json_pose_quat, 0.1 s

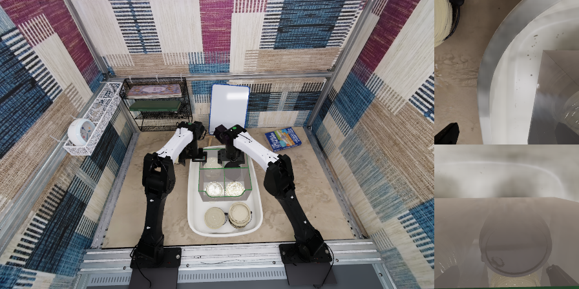R 400 -23 95, 8 0 -100, -3 -100 0, 80. L 403 165 98, -5 4 -100, -1 -100 -4, 92. Camera -138 43 891, 64 0 -77, -3 -100 -2
{"right": {"position": [0.400, -0.023, 0.095], "rotation": [0.001, 0.999, -0.014, 0.041], "gripper": 0.080}, "left": {"position": [0.403, 0.165, 0.098], "rotation": [0.020, -0.999, 0.004, 0.024], "gripper": 0.092}}

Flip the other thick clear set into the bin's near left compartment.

{"right": {"position": [0.403, -0.018, 0.098], "rotation": [-0.008, 0.999, -0.010, 0.053]}, "left": {"position": [0.404, 0.161, 0.099], "rotation": [0.013, -1.000, 0.006, 0.019]}}
